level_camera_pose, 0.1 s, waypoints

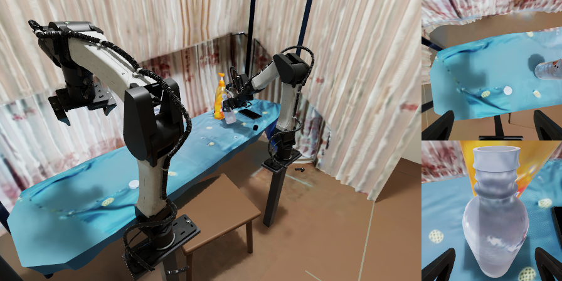R 117 462 1138, -39 68 62, 82 -5 57, 93. L -351 246 538, -33 86 39, 75 -1 66, 94. Camera 1017, 0 52 86, 100 0 0
R529615535461568562582495557093 L412562385467586539575499566094

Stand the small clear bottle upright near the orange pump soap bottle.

R525616542459565564582495558094
